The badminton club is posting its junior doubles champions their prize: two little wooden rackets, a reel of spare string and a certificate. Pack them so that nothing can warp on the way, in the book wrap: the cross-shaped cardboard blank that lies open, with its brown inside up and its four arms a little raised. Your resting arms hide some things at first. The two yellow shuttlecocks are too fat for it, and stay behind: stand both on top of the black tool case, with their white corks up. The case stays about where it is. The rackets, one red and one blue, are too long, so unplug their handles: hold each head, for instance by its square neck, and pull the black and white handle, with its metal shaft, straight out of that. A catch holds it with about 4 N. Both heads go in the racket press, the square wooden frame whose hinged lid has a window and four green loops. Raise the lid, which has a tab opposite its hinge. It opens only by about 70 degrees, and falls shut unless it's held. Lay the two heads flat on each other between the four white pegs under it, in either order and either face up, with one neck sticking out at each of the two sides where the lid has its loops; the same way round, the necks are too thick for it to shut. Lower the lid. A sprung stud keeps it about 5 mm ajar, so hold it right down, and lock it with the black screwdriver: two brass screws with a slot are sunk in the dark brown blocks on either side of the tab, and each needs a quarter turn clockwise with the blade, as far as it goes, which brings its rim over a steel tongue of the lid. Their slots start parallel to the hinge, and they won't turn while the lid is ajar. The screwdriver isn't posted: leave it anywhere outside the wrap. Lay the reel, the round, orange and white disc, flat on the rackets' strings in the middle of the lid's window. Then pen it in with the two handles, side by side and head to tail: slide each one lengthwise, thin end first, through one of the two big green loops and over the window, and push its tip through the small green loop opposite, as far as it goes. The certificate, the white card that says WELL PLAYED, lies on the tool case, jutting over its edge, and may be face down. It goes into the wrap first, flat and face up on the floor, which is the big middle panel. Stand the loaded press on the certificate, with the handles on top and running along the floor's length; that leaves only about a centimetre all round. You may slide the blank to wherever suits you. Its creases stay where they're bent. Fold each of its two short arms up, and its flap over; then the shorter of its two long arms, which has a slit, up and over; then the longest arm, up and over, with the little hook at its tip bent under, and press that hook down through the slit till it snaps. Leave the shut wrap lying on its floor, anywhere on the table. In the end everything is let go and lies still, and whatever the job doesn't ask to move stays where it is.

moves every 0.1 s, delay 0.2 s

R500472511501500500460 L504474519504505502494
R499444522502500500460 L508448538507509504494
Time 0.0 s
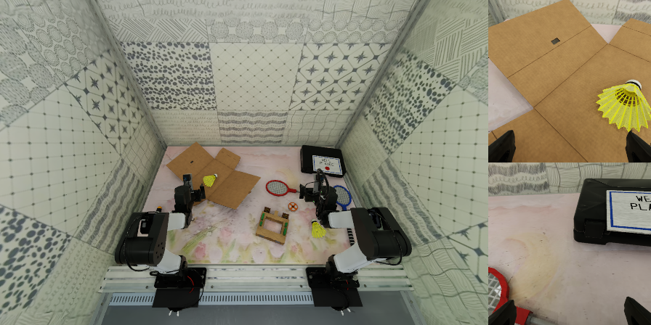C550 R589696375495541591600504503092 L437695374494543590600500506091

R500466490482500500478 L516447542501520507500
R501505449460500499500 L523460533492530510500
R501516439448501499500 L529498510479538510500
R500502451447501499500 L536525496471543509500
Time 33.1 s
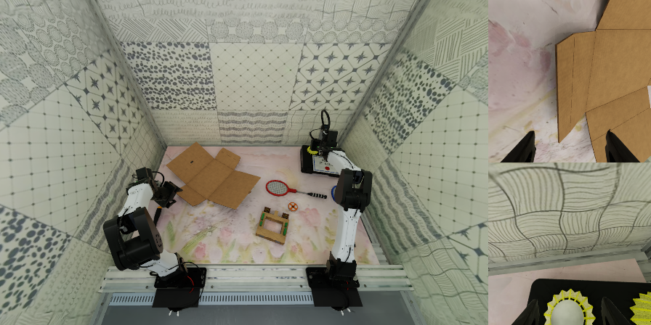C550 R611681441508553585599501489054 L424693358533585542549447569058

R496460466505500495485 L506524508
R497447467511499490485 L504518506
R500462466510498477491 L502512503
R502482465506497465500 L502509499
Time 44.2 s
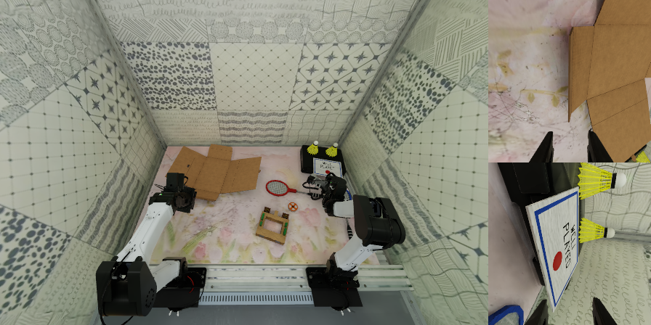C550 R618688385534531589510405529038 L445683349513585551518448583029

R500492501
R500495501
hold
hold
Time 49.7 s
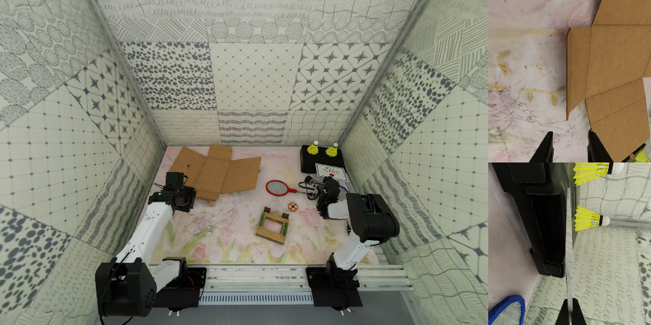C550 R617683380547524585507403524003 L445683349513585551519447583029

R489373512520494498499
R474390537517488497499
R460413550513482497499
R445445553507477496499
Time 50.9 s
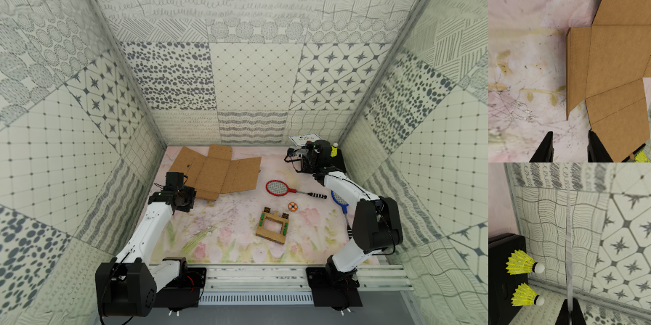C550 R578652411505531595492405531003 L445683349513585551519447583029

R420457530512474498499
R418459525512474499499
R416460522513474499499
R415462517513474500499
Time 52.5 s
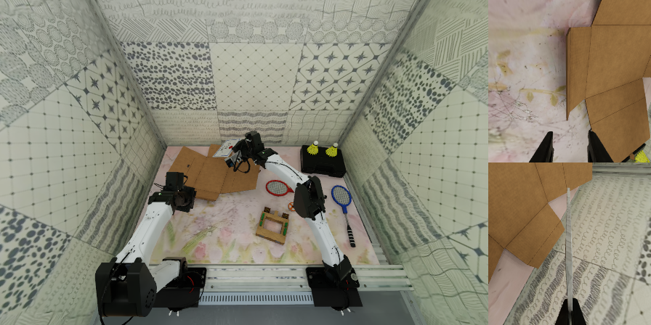C550 R482670413432547556456413521003 L445683349513585551519447583029

R454526480505483504499
R467513495509488507499
R475504506513492510499
R480499510514494511499
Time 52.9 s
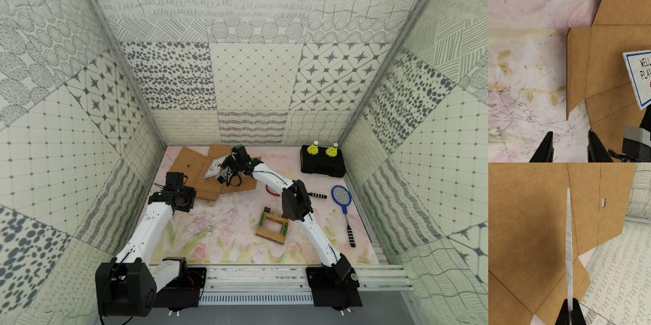C550 R470694402429558540446419523003 L445683349513585551519447583029

R482508509512495510499
R485509507510496509499
R487510504508496507499
R489507502506496506499
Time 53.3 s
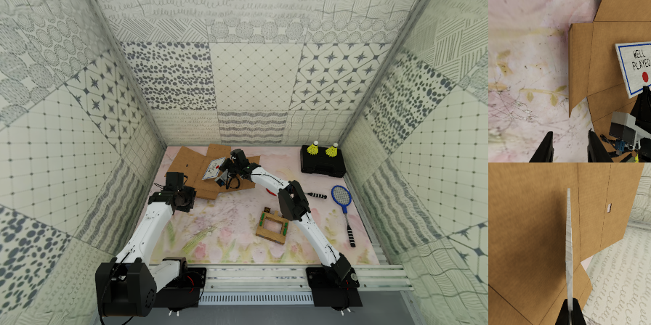C550 R468696404425551542451415516003 L445683349513585551519447583029

R491505500504496504499
R492504500503497504499
R492503499503497503499
R492503499503497503499
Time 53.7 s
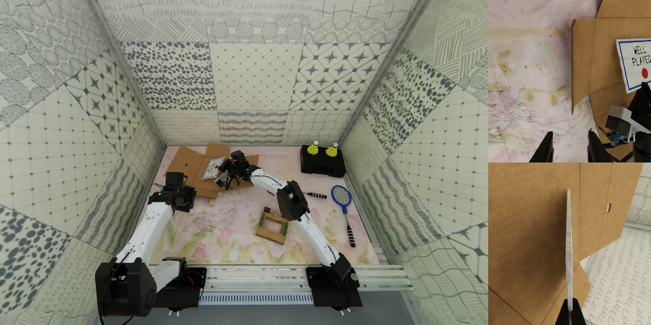C550 R467697405424549543452413514003 L445683349513585551519447583029

R492503499503497503499
R493503499502497503499
R494502498502497502499
R496500497501497502499
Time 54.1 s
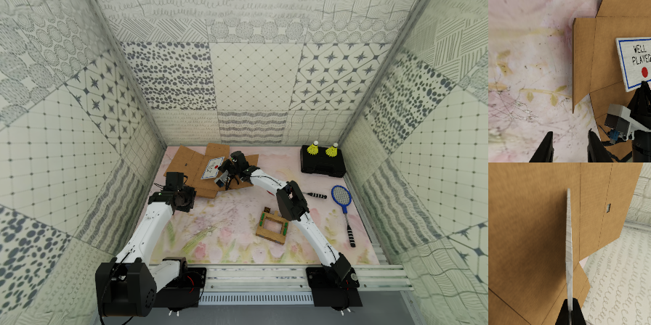C550 R466698406423547544453412512003 L445683349513585551519447583029

R497499497
R498499497
R498499498
R499499498
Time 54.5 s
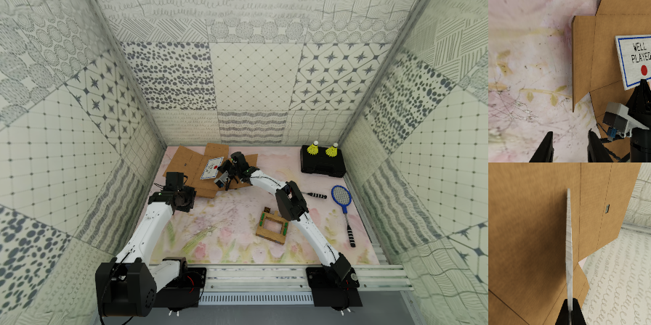C550 R465698405422545543454412511003 L445683349513585551519447583029

R499499498
R499499499
hold
hold
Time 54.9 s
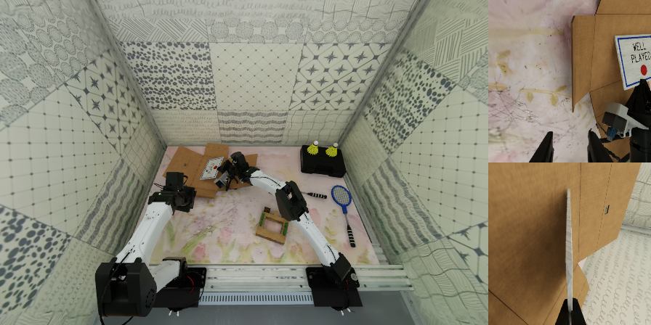C550 R465698405421545542455411510003 L445683349513585551519447583029

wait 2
R498499500
R496499500
R493499499
R490498499
R489498499
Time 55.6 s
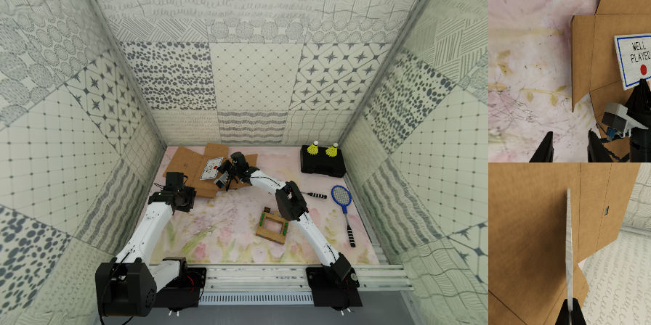C550 R465699405421545542455411510003 L445683349513585551519447583029

R491498499
R493499499
R494499500
R495499501
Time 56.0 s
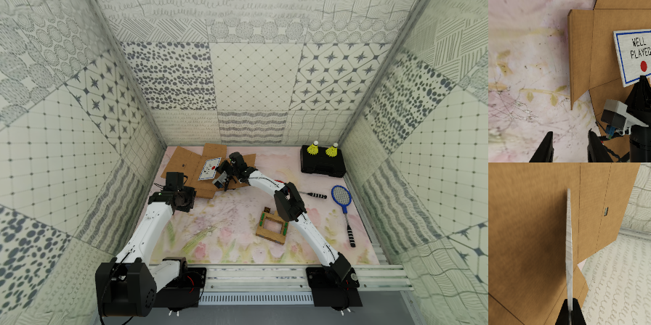C550 R462699404420544541455411509003 L445683349513585551519447583029

R496499501
R497499501500503499499
R498499502500503499499
R498499502500503499499
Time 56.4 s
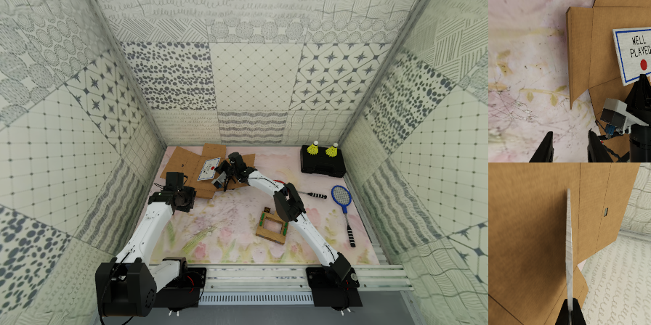C550 R461699404420545540455411509003 L445683349513585551519447583029

R499499502500503499499
R499499502500503500499
R500499502
R501499502
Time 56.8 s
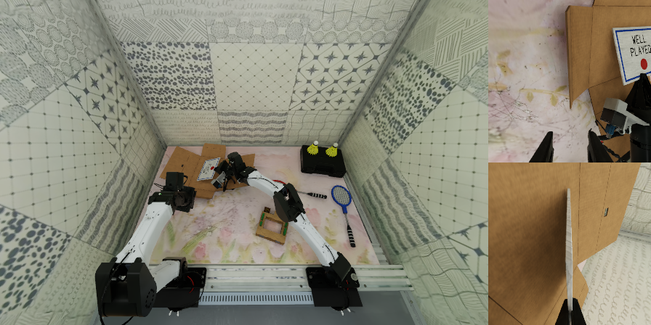C550 R461698404421545541455411509003 L445683349513585551519447583029

R502500502
R502501502
R503501502
R503501502
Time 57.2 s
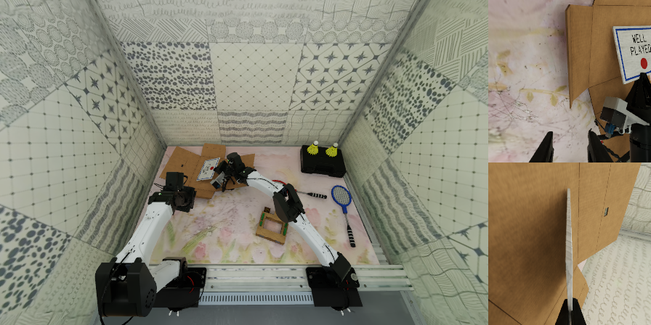C550 R460698404421545541455411510003 L445682349513585551519447583029

R503501502
R502501502
R502501502
R502501502
R502501501
R502501501
R502501501
R502500501
R502500501
hold
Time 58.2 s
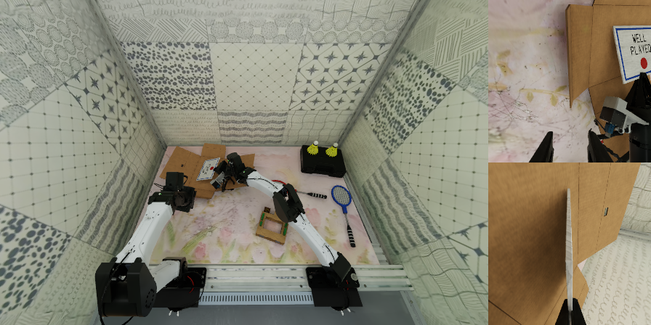C550 R460699404421545542455411510003 L445682349513585551519447583029

hold
R500496500
R500493500
R500491500
R500488500
R498488499
R495489498500499499499
R492489496501498500499
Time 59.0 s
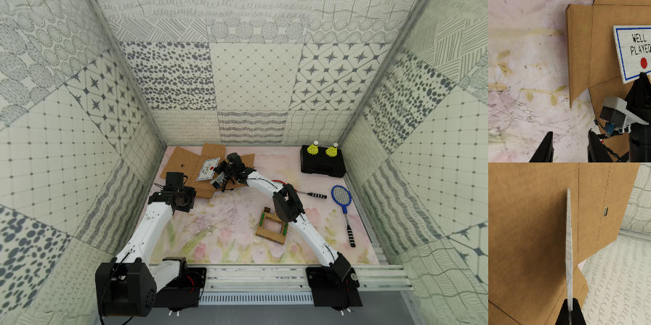C550 R460698404421545542455411510003 L445682349513585551519447583029

R488491494501496500499
R488494494502496501499
R488494494502496501499
R489494494502497501540
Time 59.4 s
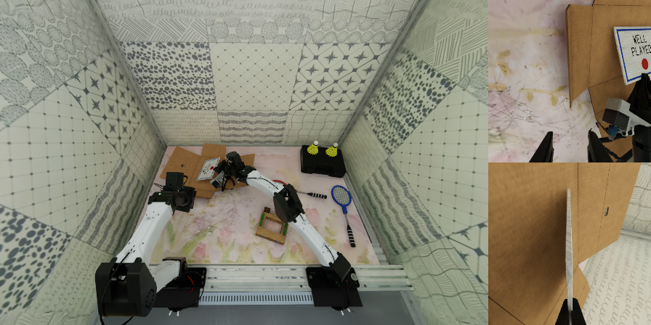C550 R460698404422547541453412512003 L445682349513585551519447583029

R489494494503497501540
R489491495504497502536
R488477499507497505512
R490472502508497506506
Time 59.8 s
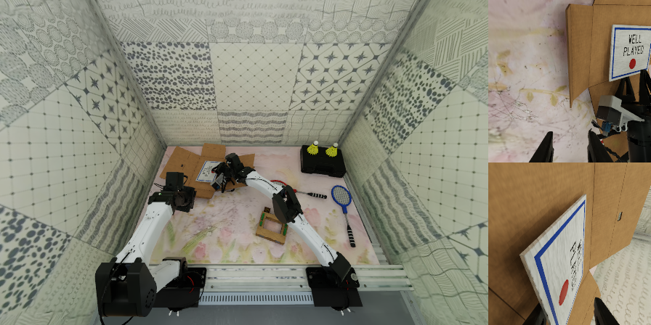C550 R460704402424552538450415516047 L445682349513585551519447583029

R492474503507498506500
R494476504506498505500
R495479503505498504500
R498482502504498503500
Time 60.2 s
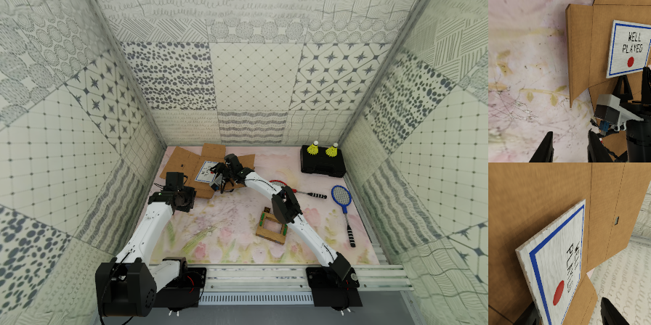C550 R458701402422549539451414513052 L445682349513585551519447583029

R502491500
R513492497
R523489496
R527478497
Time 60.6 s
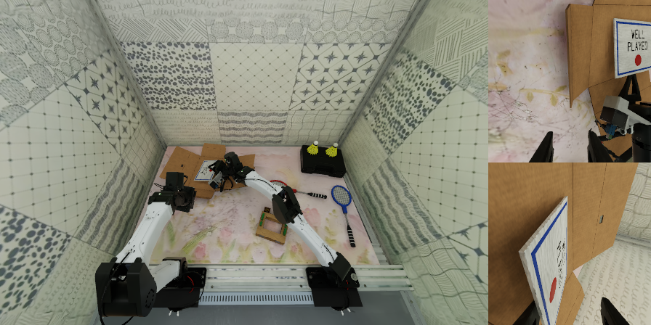C550 R458699402420546539453412509052 L445682349513585551519447583029

R523462502504501504500
R519457507504502504500
R516463507503502503500
R516458504
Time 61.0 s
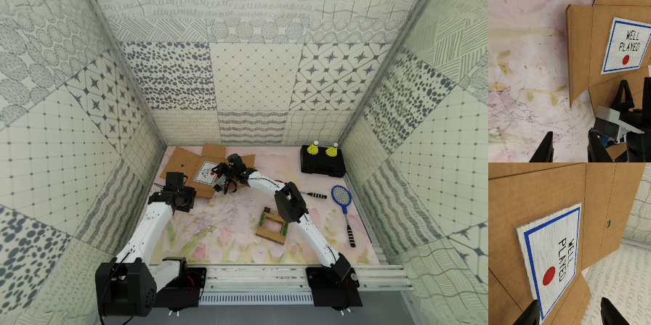C550 R463695399420547538453412509052 L445682349513585551519447583029

R518452500
R520448499
R521447500
R522459503498502499500
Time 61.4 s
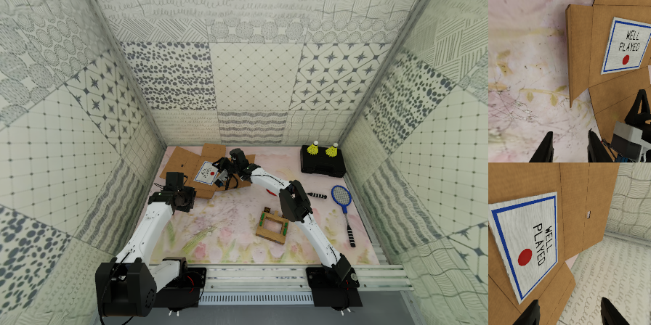C550 R465684399419545539454411507052 L445682349513585551519447583029

R525474505496503499500
R542486514492508499500
R559491522488513499500
R575491527485517500500
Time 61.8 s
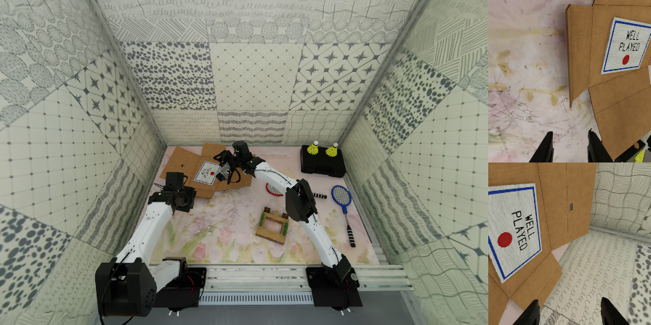C550 R469674401419544540455411508052 L445682349513585551519447583029

R584488529484520501500
R585488523483521503500
R583490516482521504500
R582493509481521504500
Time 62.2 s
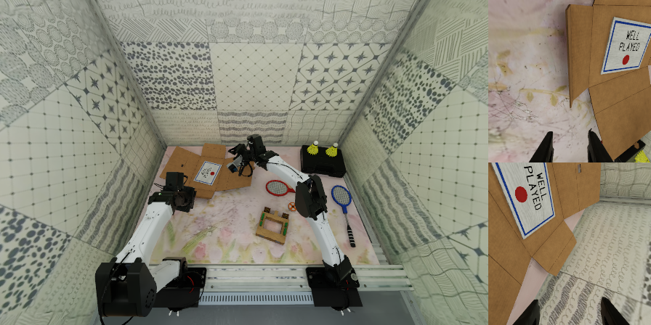C550 R493672412428548549459412525052 L445682349513585551519447583029

R582494506481521505500
R584496501481522506500
R585498497481523506500
R585498491482523507500
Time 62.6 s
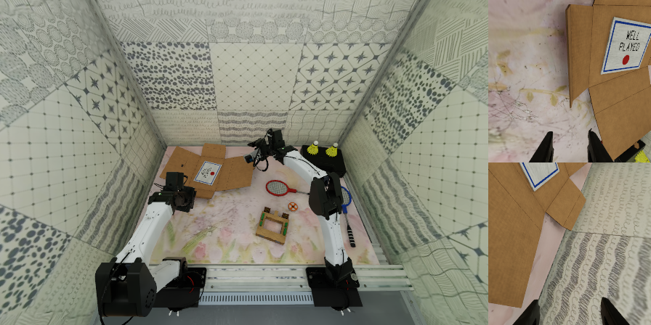C550 R518669418437553557470416545052 L445682349513585551519447583029

R584498488482523508500
R583499482482524509500
R582500479482524509500
R580503472482525510500 L510493502502504501509
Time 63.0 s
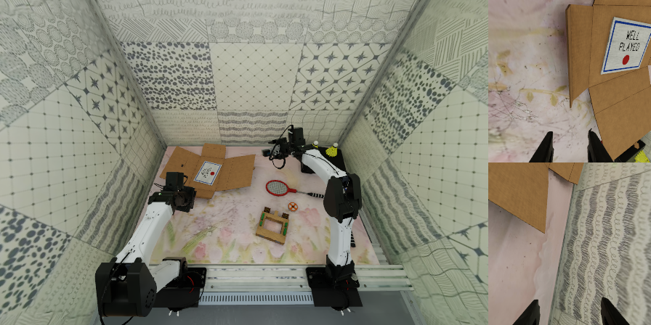C550 R545668418448557563487421561052 L445682349513585551519447583029

R578504468482525511500 L520486505503509503509
R576507462482526512500 L544483504503518507505
R574507459483527513500 L563483501502526510500
R571509453483527514500 L574490496499531513500
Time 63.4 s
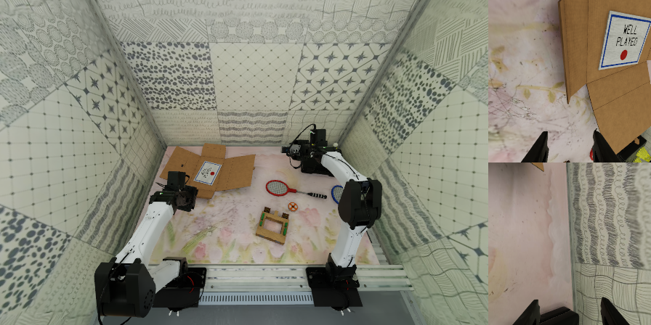C550 R571667412460562568510430570052 L450679351516583553526445579037

R568510449483528514500 L574496493498531516500
R564511444483529515500 L574497493499531517500
R560513441484529516500 L574497492501532518500
R556516436484530517500 L573499491501532518500
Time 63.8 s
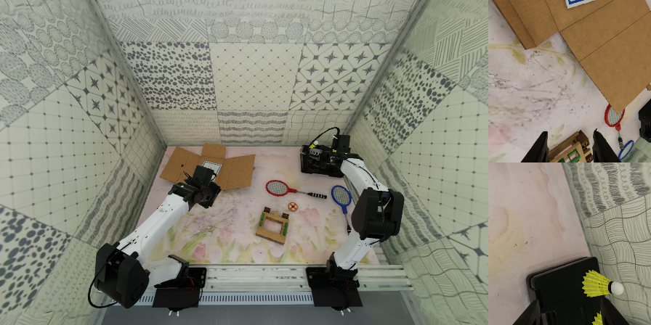C550 R595668400473566570537441571052 L479674350525585546559449562037

R552519433485531518500 L572503489502533519500
R546522429485532519500 L571507486502534521500
R541523426486533520500 L569511484502535522500
R535525423487534521500 L568512483503535523500
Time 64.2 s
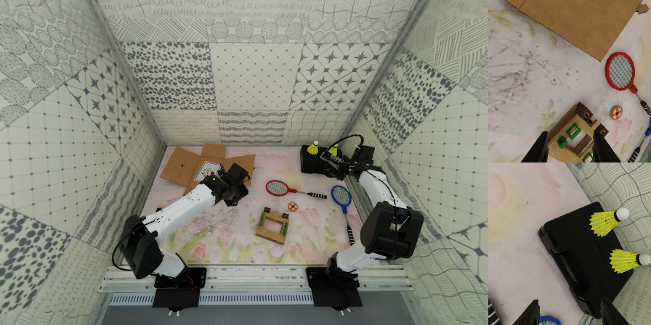C550 R614671382486571569565454561052 L507673347529588539584457534037

R530527421488535521500 L565513482504536523500
R522530420488536523500 L562515481505537524500
R516533419489537524500 L559517481505538524500
R508536419490538525500 L533535478501532527500
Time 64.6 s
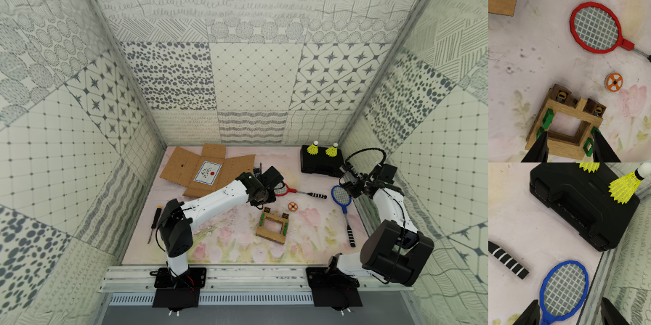C550 R628676359498575566589471536052 L533674342527591533596472498037

R502539419491539525500 L507553475497526531500
R495534434493533522500 L487547480496516527500
R492529449494526520500 L486530489497509518500
R490521469496516515500 L490511496499505510500
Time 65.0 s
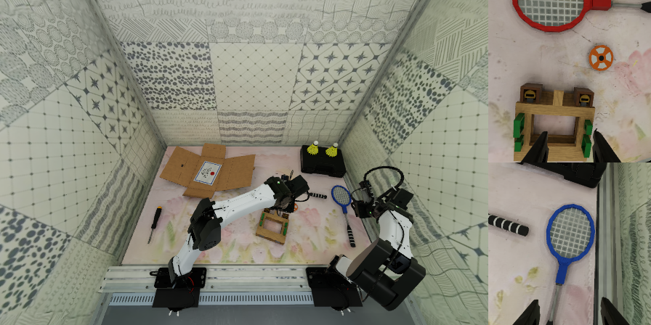C550 R633684336509579560599489500052 L544685336515595526595493471037

R489516481496510512500 L494503498500503506500
R488513487497505509500 L495504499500502505500
R489511489497504508500 L494506498500501505500
R489511490497503507500 L495508498500501505500
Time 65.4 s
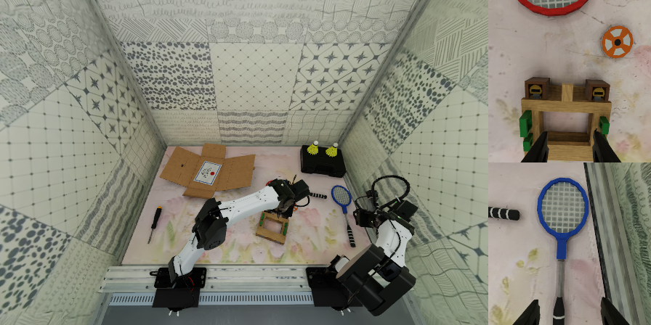C550 R633687331510581558599495489052 L542685335512596525595497468037

R489512489497503507500 L497507498500501504500
R491510491497502506500 L499506498
R494506494498502504500 L500503498
R498502497
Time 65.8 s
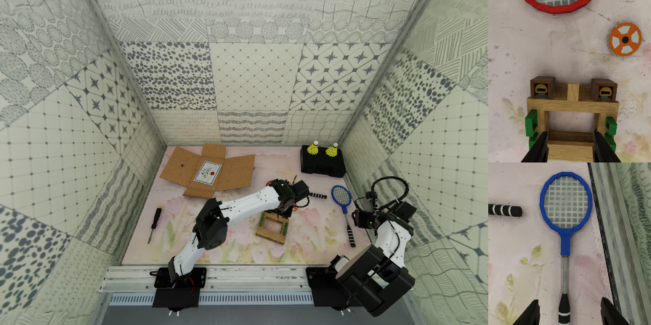C550 R631689329508582556599500487052 L541687335508597524594501467037

hold
hold
hold
hold
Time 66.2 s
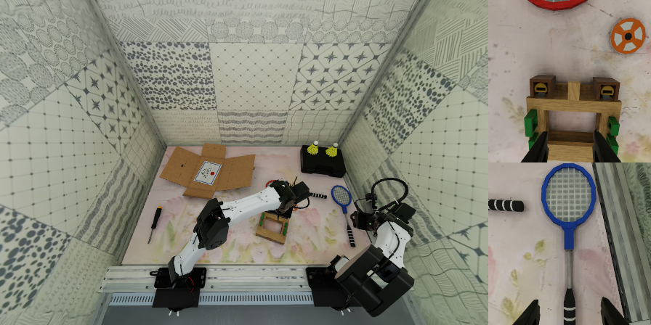C550 R630689328507583556599502486052 L541688335507597524594501466037

L502504503498500500493
L503509505495500500493
L505521510490500502500
L505533513484500504500
L502539514483500505500
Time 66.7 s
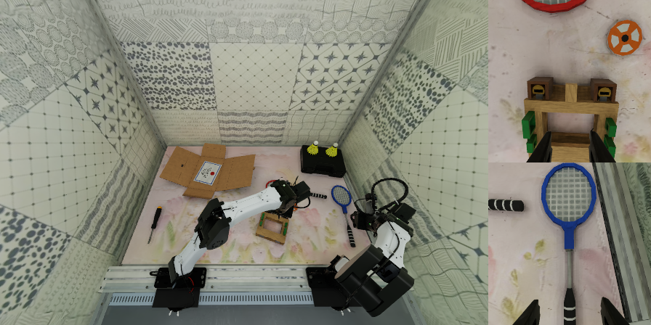C550 R630689328507583556599502486052 L543689335508597523594500465031

L498540511483500506500
L495532501486501505500
L497526497490501502500
L496518493493501501500
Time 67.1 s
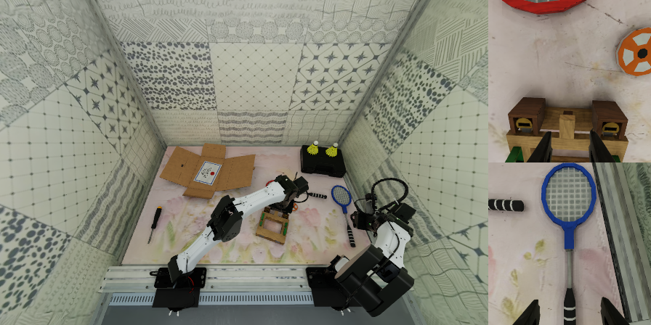C550 R630689328507583556599502486052 L544701343503599510594500467031

L498515495495501500500
L499510497497500499500
L500506499
L500504499
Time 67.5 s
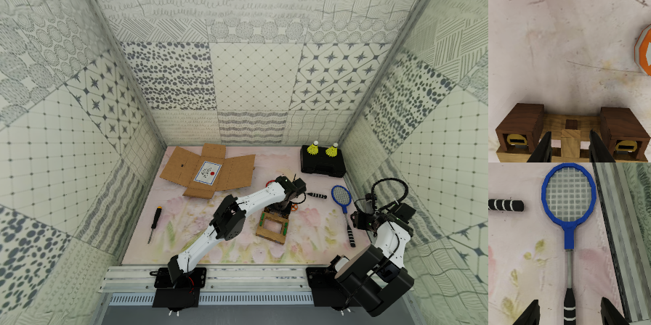C550 R630689328507583556599502486052 L543705341501600506594501466031

L500501499
hold
hold
L500498500
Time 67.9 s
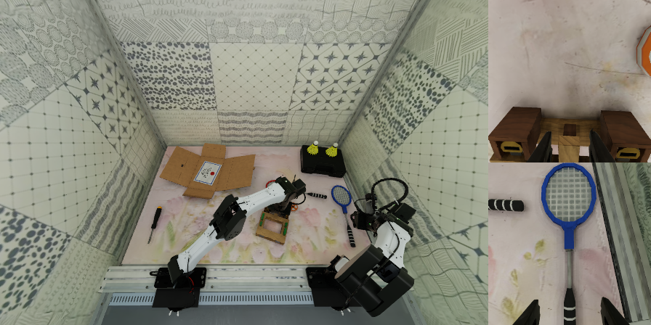C550 R630689328507583556599502486052 L543707340501600505594501466031

L500496500
L500496500
L500496500
L500494501
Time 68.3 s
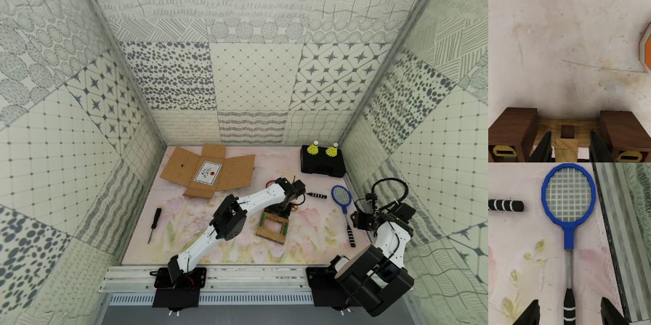C550 R630689328507583556599502486052 L544708340502600504594500466031

L500494501
L501494501
L501495501
L500498501
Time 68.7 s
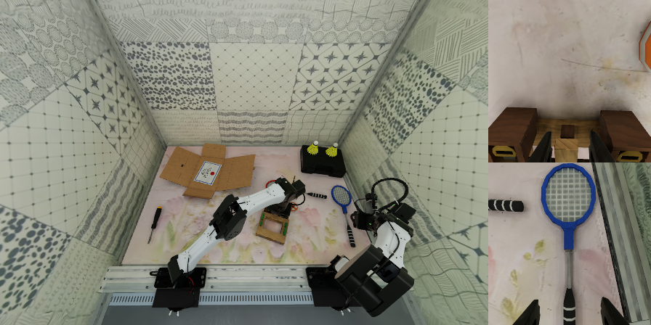C550 R630689328507583556599501486052 L544707340502600504594499466031

hold
hold
L501499501500500500469
L501499501500500500469
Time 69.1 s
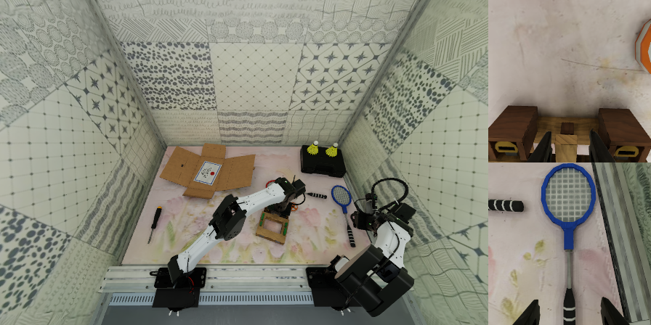C550 R630689328507583556599502486052 L544707340502600504594499466031

L501499501500500500485
L500500500500500500485
L500502500500500501485
L499502500
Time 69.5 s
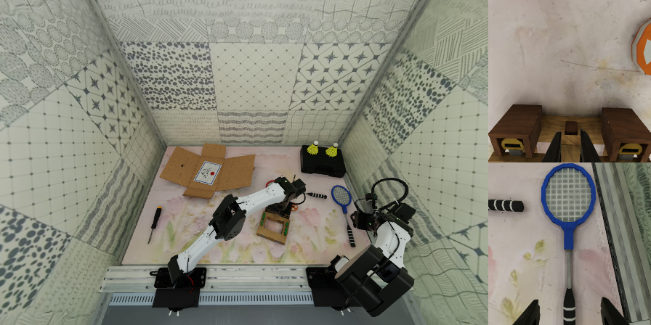C550 R630689328507583556599501486052 L544706340503600505594499466016

L499502500
L499503499
L499504499
L499504499
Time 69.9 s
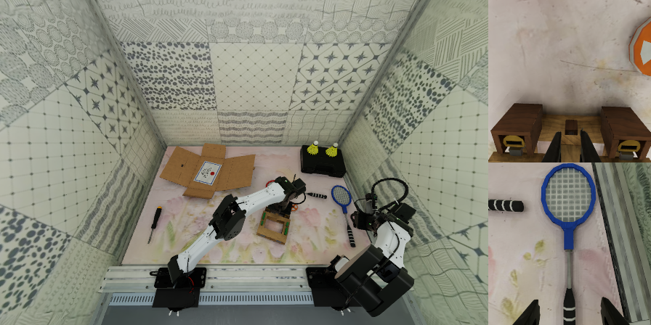C550 R630689328507583556599501486052 L544705340503600505594499466016

L499504500
L499504500
L499504500
L499504500
L499504500
L499504500
L499504499
L499502500
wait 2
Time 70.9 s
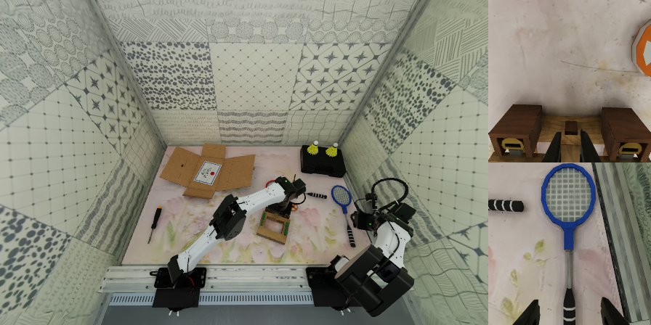C550 R630689328507583556599501486052 L544706340503600505594499466016

L497501498500505500490
L495501496500510500490
L489501492500521500490
L484498489500531500490
L481498487500539501490
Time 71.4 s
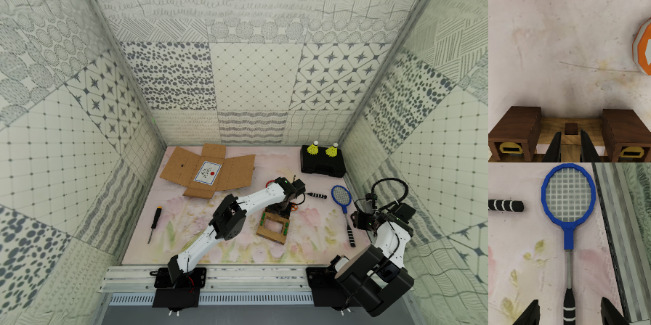C550 R630689328507583556599501486052 L543707340503600504592499460016

L481497486500543500490
L481497485500544500490
L480497485500545500490
L481496485500545500490
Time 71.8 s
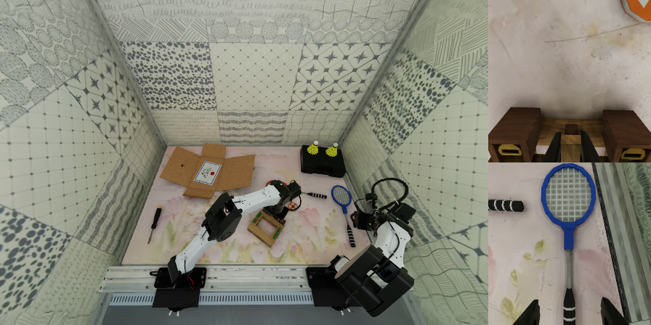C550 R630689328507583556599501486052 L538707336504600503572499430016

L480496485499545499490
L480495485499545499490
L479495485499545499490
L480495484499545499490
